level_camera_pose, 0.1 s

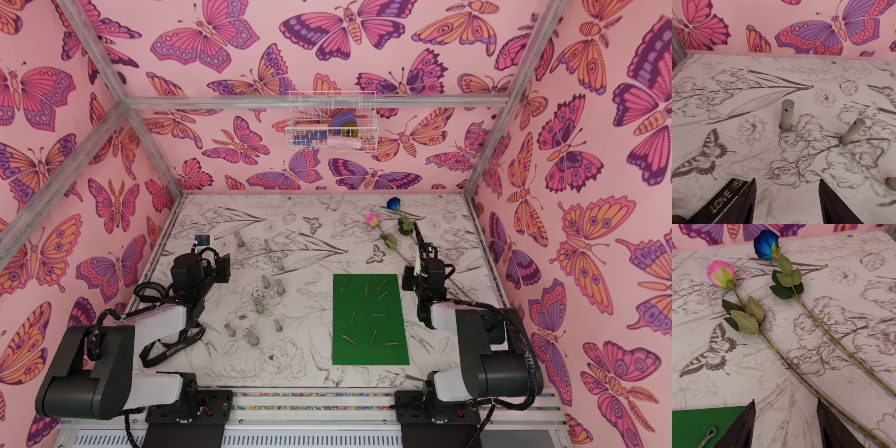R 236 814 487, 1 55 84, 100 7 -6, 44. L -350 766 499, 4 43 90, 100 -5 -3, 45. Camera 882, 0 78 63, 100 1 0
R559704372501555584600507494044 L413692375504543590600495497045

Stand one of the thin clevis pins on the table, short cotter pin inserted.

R553703368503567574599508488020 L417686370503557582599487506029
